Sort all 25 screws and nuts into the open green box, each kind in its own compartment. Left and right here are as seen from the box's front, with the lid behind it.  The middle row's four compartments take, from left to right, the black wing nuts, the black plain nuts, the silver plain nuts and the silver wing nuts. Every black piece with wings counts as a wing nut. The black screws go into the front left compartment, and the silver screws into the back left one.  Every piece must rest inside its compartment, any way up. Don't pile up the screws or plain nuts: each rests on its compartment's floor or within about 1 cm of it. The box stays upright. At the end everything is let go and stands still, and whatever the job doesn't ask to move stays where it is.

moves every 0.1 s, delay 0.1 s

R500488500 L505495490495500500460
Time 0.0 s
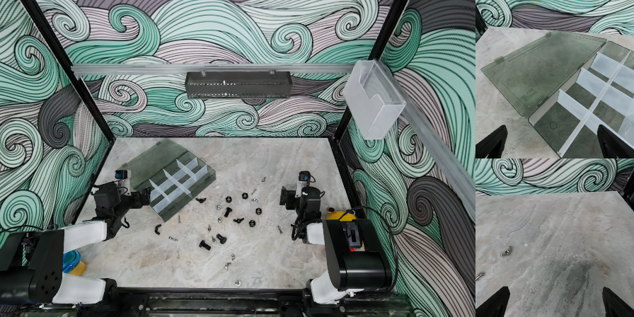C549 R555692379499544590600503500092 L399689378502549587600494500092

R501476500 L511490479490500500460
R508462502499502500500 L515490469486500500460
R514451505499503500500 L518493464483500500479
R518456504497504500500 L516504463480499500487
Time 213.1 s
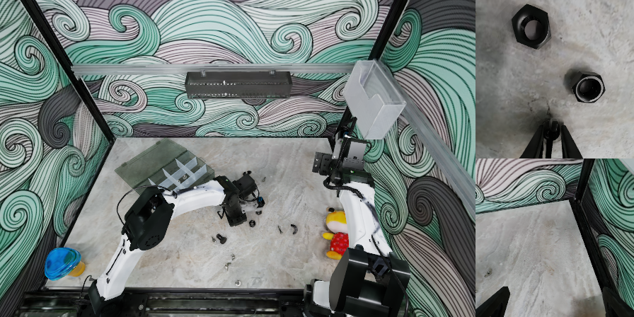C549 R580654382516563576598500479092 L498712354516599504531499405018

L500501499500501500484
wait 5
L499487499
L499473499
L482461504501497499490
L466449510503493497490
L456449515505490495490
L453452520507488494490
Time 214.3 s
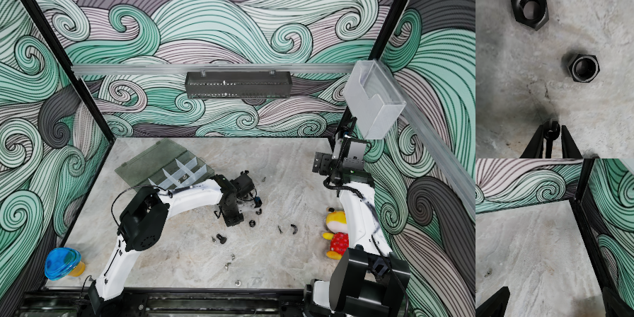C549 R580654382516563576598500479092 L492708353514599503533499406018

L455462522507488494490
L470474517507492495490
L471476516507492494490
L470474518508492494490
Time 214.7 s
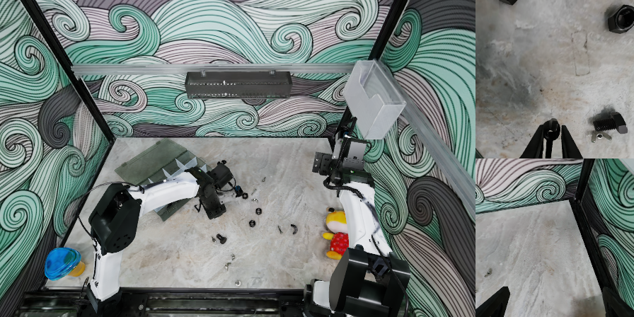C549 R580654382516563576598500479092 L477701357515599508544501410018

L463470520508490493490
L471469521509492493490
L471470521509492494490
L469472519509492494490
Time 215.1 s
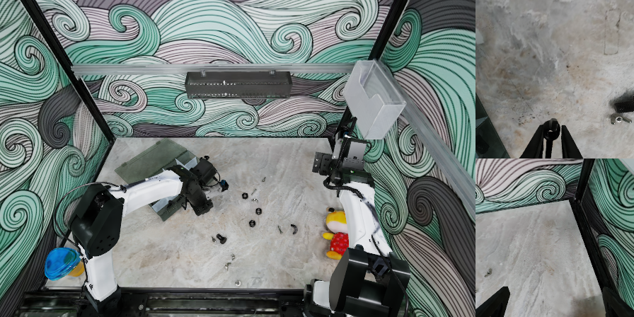C549 R580654382516563576598500479092 L465698362517598513553502415018

L463473518509491495490
L469474517508493495490
L468473519509492495490
L468474518509492495490
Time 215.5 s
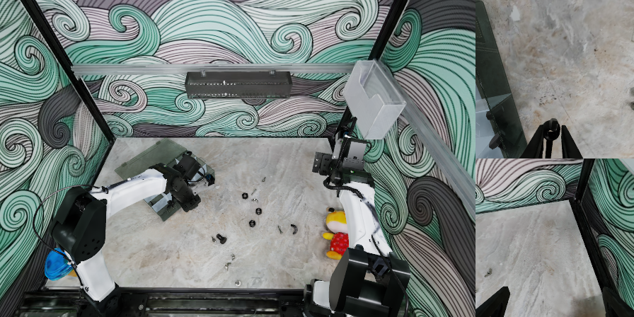C549 R580654382516563576598500479092 L455695364517597518559504420018

L461475517509491495490
L468475516508493496490
L469476517509493495490
L468478517509493495490
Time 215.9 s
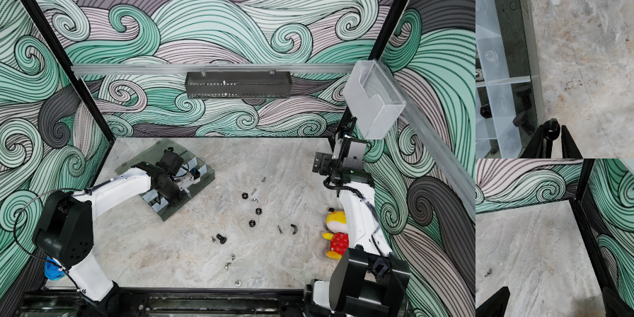C549 R580654382516563576598500479092 L443693368516596523567506426018

L462479517509492495490
L468479516509493496490
L469479517510493496490
L468481516510493496490
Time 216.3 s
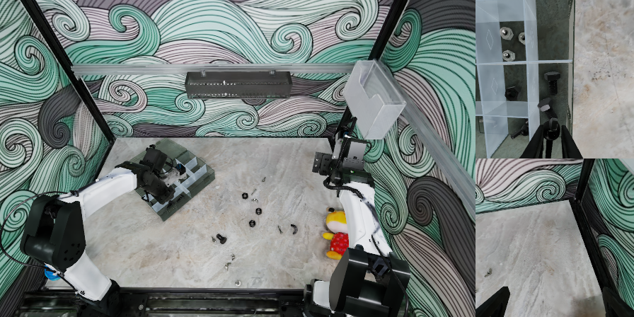C549 R580654382516563576598500479092 L431692371515595528574508433018

L465482517510493496490
L467482517509493496490
L476487515509495496490
L485491512509497496490
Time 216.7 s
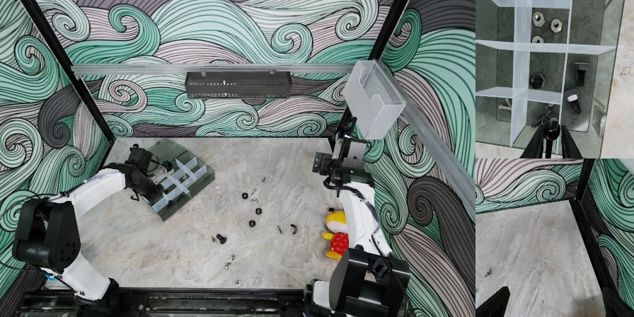C549 R580654382516563576598500479092 L420692374513594532580509440018

L490495510508498497490
L491493511508499497490
L492490514509499497490
L493490513508499497490
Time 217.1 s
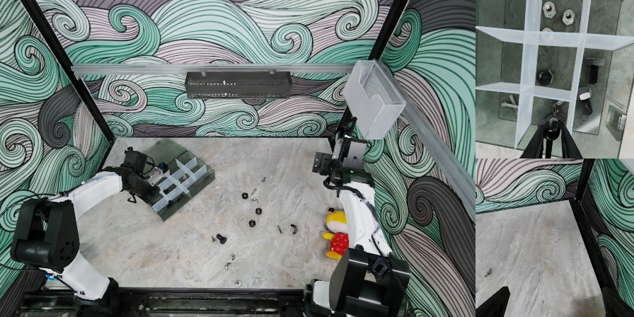C549 R580654382516563576598500479092 L416695375513593534581510442018

L493491512507499497490
L494492511507499497490
L493493510506498498490
L495494509506499498490
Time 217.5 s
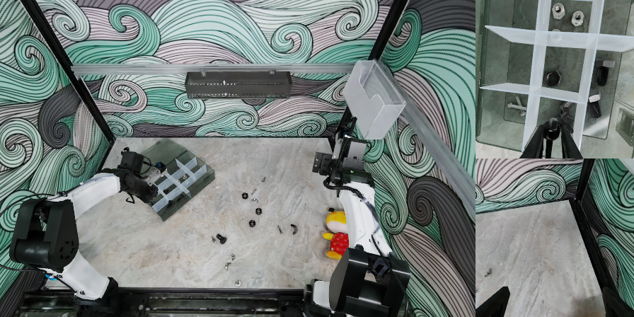C549 R580654382516563576598500479092 L414696376513592536582511444018

L497492509505499498490
L497491509505499498490
L498490508505499498490
L498490508504499498490
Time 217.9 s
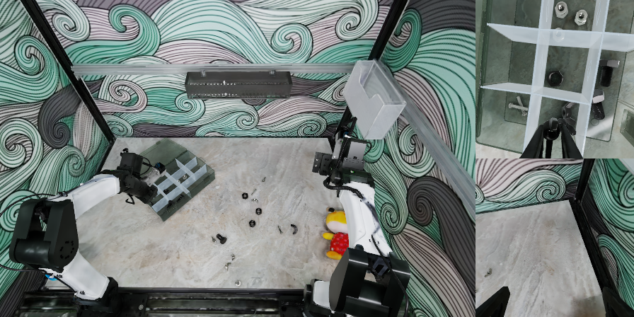C549 R580654382516563576598500479092 L414696376513592538582512444018

L498490507504499498490
L498490507504500498490
L498490507504500498490
L498490507504499498490
L498490507504499498490
L499490507504499498490
L499490507504500498490
L499490507504500498490
L498490507504499498490
L499490507504499498490
L499490507504499498490
L498490507504499498490
L499490507504500498490
L499490507504500498490
L498490507504499498490
L498490507504499498490
L499490507504499498490
L498490507504499498490
L499490507504500498490
L498490507504500498490
L499490507504499498490
L499490507504499498490
L498490507504499498490
L499490507504500498490
L499490507504500498490
L499490507504499498490
L499499507504499498490
L499505507504499498490
L499510506503500498490
